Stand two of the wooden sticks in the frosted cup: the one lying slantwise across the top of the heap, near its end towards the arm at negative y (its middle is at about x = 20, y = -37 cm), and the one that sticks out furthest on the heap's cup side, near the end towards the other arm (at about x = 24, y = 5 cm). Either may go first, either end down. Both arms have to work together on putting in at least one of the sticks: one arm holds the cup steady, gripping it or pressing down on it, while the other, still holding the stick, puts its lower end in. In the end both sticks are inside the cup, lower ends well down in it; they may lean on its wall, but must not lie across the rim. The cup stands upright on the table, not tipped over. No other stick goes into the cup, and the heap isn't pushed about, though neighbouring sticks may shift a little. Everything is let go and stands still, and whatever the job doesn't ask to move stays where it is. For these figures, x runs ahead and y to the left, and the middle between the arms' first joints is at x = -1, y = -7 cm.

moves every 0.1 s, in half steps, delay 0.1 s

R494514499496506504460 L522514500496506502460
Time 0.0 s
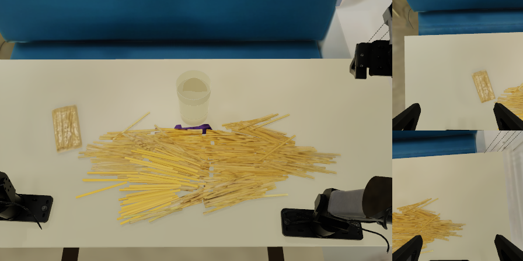C563 R598638357504588547600499492092 L375638373504588547600498496092

R488530497493512507460 L544530502492510503460
R484544496489518511460 L564542502488514505460
R482546498489522513465 L571544503489514507465
R484540498491524511475 L567540506491510507475
R486540497493526511492 L565542508491510507492
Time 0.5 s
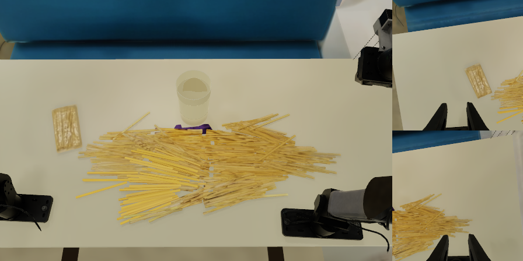C563 R594647356500592538599506485019 L388646372507592538598499483019

R484540498493528511500 L563546510491508507500
R484542498493528511500 L565548510489510507500
R490524499497524506500 L545534510493504507500
R490526497497524506500 L547534510493504507500
R490530497495524509500 L553538507493506507500
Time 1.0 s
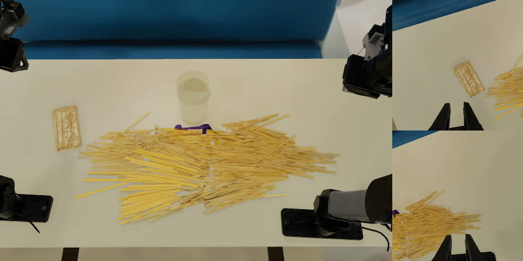C563 R591655356498595532595511472019 L401655373507595530596502474018

R485542493491526511500 L567546506489512507500
R487528495495520507500 L549538505491508507500
R486528497495520509500 L549538505491506507500
R484534500493522511500 L553538503491508507500
R480544496489524513500 L566548502487512507500
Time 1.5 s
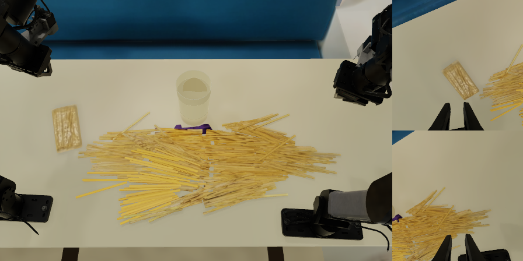C563 R589663355496596526591514460019 L413663374506597523593503464018

R482534498491520511500 L551538503490508505500
R480536500491520511500 L551534505492508505500
R478540500489522513500 L557532505492510505500
R474552496487522515500 L571540503489514507500
R478540498489518515500 L557528507492510505500
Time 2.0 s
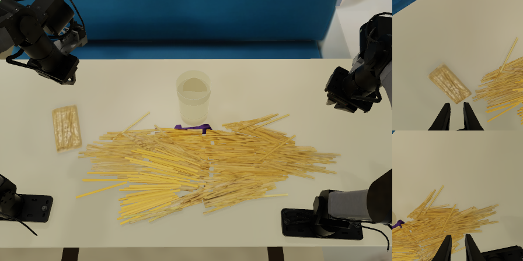C563 R586670354495597522585516450019 L423672373503599514590503456018

R476540498489518515500 L557522509494508505500
R474540500490520517500 L561520508494510503500
R470552497486522517500 L575530507490514505500
R474540496487518515500 L556526501490510505500
R474540496487520515500 L556528501488510505500
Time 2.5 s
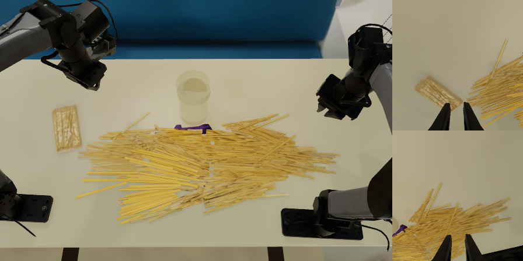C563 R583679354490598515577517439019 L437681375500600508584504446018

R472540497488522517500 L560526500488512503500
R469550493486522519500 L574534499486514505500
R473540493488518517500 L553530487485512507500
R473540494487518515500 L551532483483512508500
R471542495485520515500 L550530481481514508500
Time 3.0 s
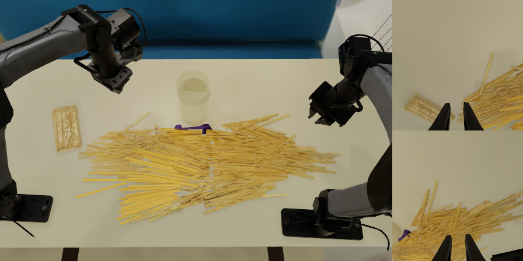C563 R580686353484598512568519430019 L449688378498600505580504440018

R467552493482522518500 L565538482479516508500
R473540491485516515500 L546532476479514508500
R477538492483514514500 L535536469477514510500
R479536494483512514500 L527532469477512512500
R479542490479512512500 L530532473479512510500
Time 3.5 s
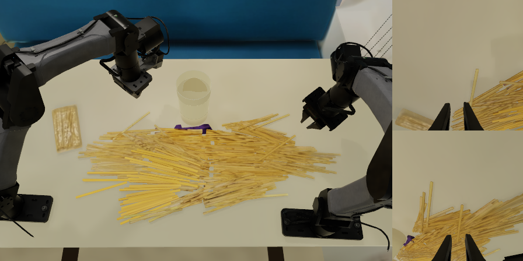C563 R577694354479598506561518422019 L461696379496600500575503434018

R481538488481510512500 L523532470479512510500
R483532486481508510500 L511530465479510512500
R485528487483506508500 L505522467481508510500
R487526485481504508500 L501520468483506510500
R487522485483504508500 L499518468485506509500
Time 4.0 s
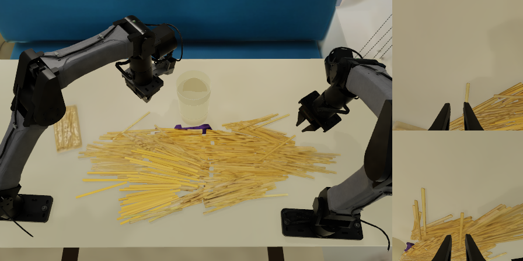C563 R576701354477597499557513419019 L465702379493600495572502431018

R487518485483502508500 L501518470485506509500
R487516487484502505500 L501518470485506509500
R487514489484502505500 L501518472485506509500
R489512491486502505500 L497516470485506509500
R489506493488502505500 L495510470485504507500
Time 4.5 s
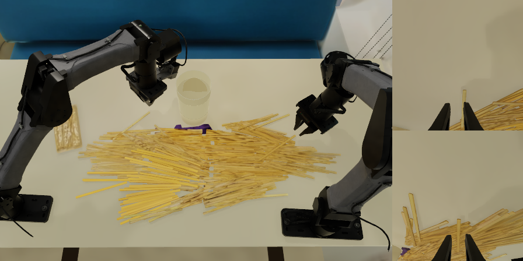C563 R576705353476597493557508418019 L467706378492599494571502430018

R489500495490502505500 L493506471487504507500
R489496495492502505500 L493502473487504507500
R489494495494504505500 L493502473487504507500
R489494495494504505500 L493502473487504507500
R489494495494502505500 L491502471487504507500
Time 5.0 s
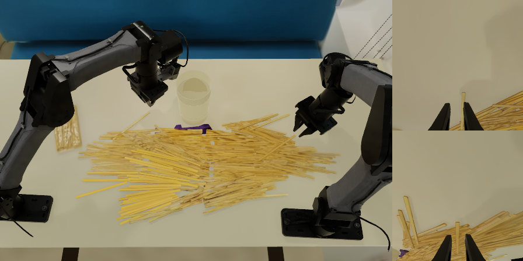C563 R576706353476597492556508418019 L468706378491599493571502429018

R491494495494502505500 L491504473489502507500
R493496493494500505500 L490502479490502505500
R495498488492500503500 L493500489494500505500
R497500486492500501500 L494500497
R499498488
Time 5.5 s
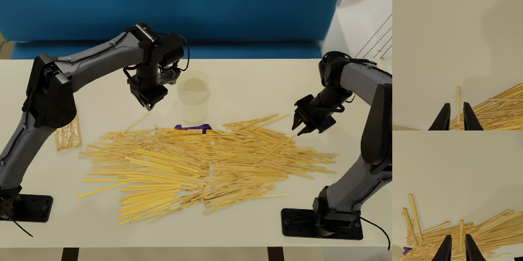C563 R575705354474596492556508417019 L467706375488599489570500428018

R501498492
R502500496
hold
hold
hold
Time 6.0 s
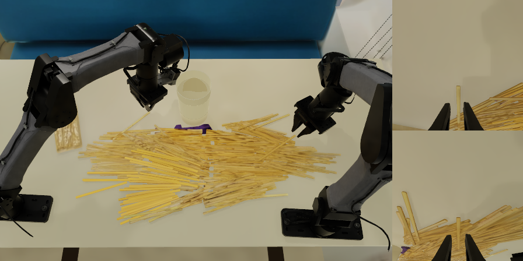C563 R574705352473596489556506417019 L466706374488599488570500428018

R502506502498500500500 L500506502
R502512502496500500500 L500512500498500502500
R500518502492500501500 L500522498
R500520502492500501500 L500528498496500504500
R500516504494500501500 L500524496
R500514502494500501500 L500524498496500504500
R500514502 L502520498
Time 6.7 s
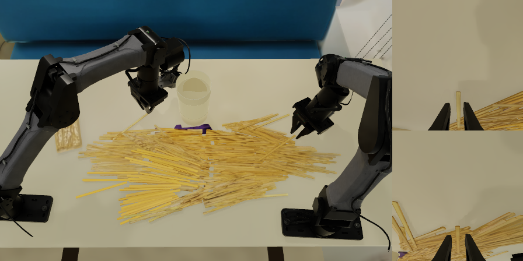C563 R574708353473595484556502417019 L466710374485598486570500428018

R500512502494500501500 L502516498
R500514502 L500516496498500502500
R500514502494500501500 L500520496496500504500
R500512498 L500522496
R500508500 L500518496
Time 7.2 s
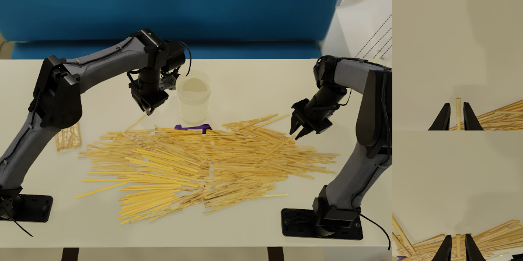C563 R575711353473594480556499417019 L466713374484597485570500428018

L497508494
L497508494
L497508494
L497508494
L497508494
L498508496
L498508496
L498508496
R500502502500500500487 L498506496498500502487
R500502502500500500487 L496502498498500502487
R500500502500500500495 L492502501
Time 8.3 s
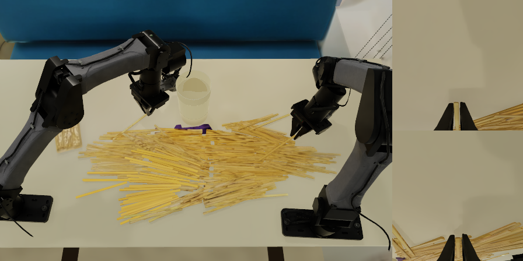C563 R574711353473594480556498417005 L467713373484597484570500428005

L490504505
R501486506508500499500 L493488509502500500500
R501472512514500499500 L493474513506498495500
R496448518524496498506 L498446516511498489506
R491424527536494495500 L500420518516498482500
R475402531541484492500 L508384517525500471500
R464394527541478490500 L520352520534502459500
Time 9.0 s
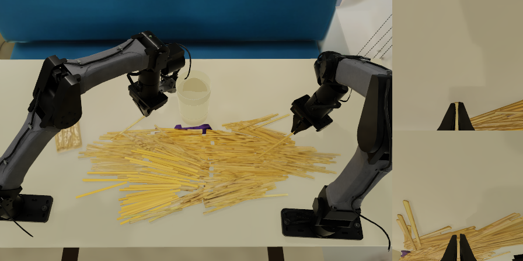C563 R572704356474596491559509419005 L464711372484597484570500428005

R456392522537472486500 L528328519543504448500
R475426508523482488500 L528360523536504454500
R476426506523480486500 L532366517536506452500
R474420506524478482500 L535372511538508452500
R465398513534472479500 L532358501539510448500
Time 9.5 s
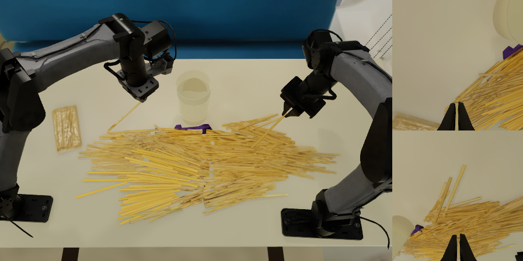C563 R562689360477597503571519433005 L465691371503600499568498427005

R456382518540468480500 L540330502544510440500
R481416510531480483500 L539356510539508448500
R485420509529480483500 L537358511539508448500
R481418510530478479500 L535360509539508450500
R466396519538470478500 L532344501541510446500
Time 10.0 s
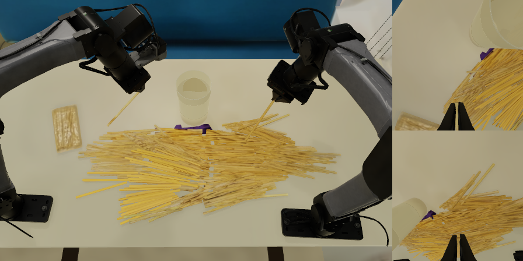C563 R552672363482597517583524450005 L467672369524596514564496423005

R477418516533476483500 L531358505538508452500
R483422516533476483500 L529348505539508448500
R481420516532474479500 L528348503541508446500
R466398525540468478500 L530350497545510442500
R455392530544464478500 L533344493548510435500
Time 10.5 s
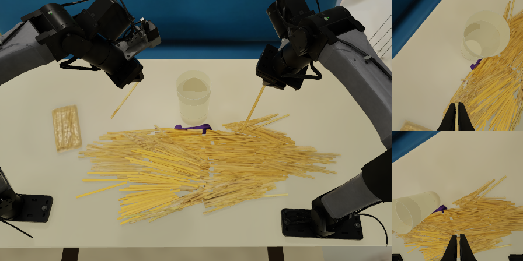C563 R542654365482593532592527472005 L470656367543586527560495420005

R457416532540468476500 L535358491550510433500
R459432534538470476500 L538370494548508433500
R471452531532478479500 L536384501543506442500
R463462538534480481500 L537382505542506440500
R452464543537480482500 L536378503546506437500
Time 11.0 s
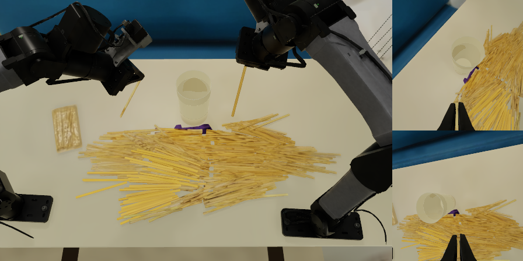C563 R530643368482588544597522495005 L473650362561571536554495416005

R450464545537480486500 L528380499542504440500
R439460554541480490500 L530368497546504437500
R431456561547480491500 L528362497548504435500
R432452563548480495500 L522366498544502438500
R426450563548480495500 L515368507539500446500
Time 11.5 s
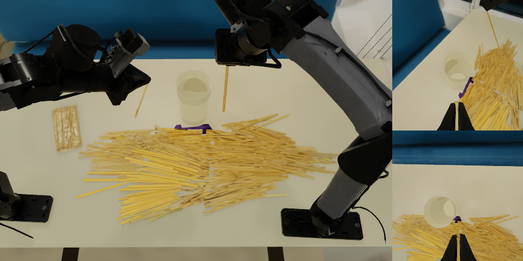C563 R518642371482584551598513513005 L477649358574554540549496413005

R428448565548480497500 L509370513534498455500
R428444563548482499500 L505378514528496461500
R449450553540488500500 L499390510525496465500
R457450550538490502500 L497394508523496468500
R462448548536492503500 L495398509523496470500
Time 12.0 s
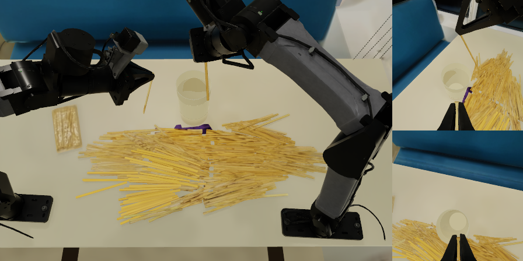C563 R507641376478578558596508526005 L479645359578547542548497413005

R460450546536492503500 L497406506521496472500
R460452542534494503500 L499428508516496478500
R466454539530496503500 L503456508511496485500
R472452539531498505500 L505480508505498493500
R473452537529498505500 L505488506
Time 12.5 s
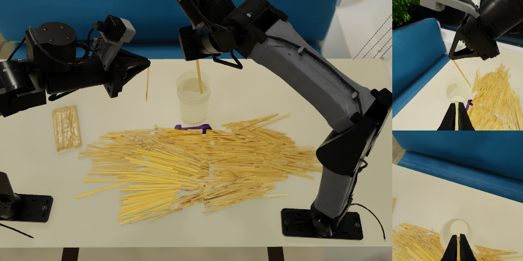C563 R501640379475574563594504534005 L478633360582533546549499413005

R475454535529498505500 L502494502
R473456535529498505500 L502498502
R477456534527498506500
R483456532525500506500
R487458529523502506500
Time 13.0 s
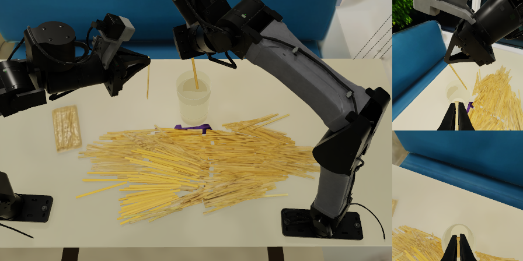C563 R499639380473572564593502537005 L478633360582532547550499413005

R489458527523504506500
R491458527521504508500
R491458527521504508500
R490462525519504508500
R492470519515502507500
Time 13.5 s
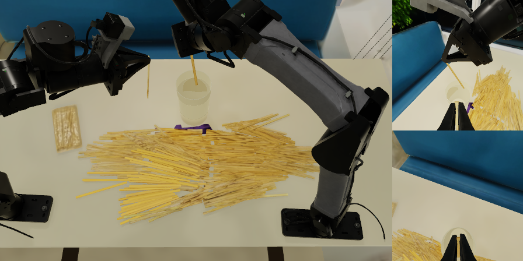C563 R498637382473569567593501536005 L478632360583532547550499413005

R493480513511502505500 L502504500
R495488507506500503500 L502506500
R496494502 L502506500
L502506500
L500506500
